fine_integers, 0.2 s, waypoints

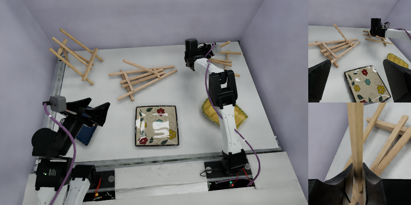R 630 -350 72, 44 -88 -20, -83 -31 -47, 13. L 221 210 320, 89 -46 8, -45 -81 37, 94. Camera -95 26 884, 47 -3 -88, -8 -100 -1
62998,-34957,7194,15177,-15654,16929,1312,22087,21011,31998,17913,-855,17707,9440

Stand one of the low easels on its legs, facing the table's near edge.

62998,-34957,10694,15067,-15565,16905,0,22086,21014,32007,17910,-856,17712,9440
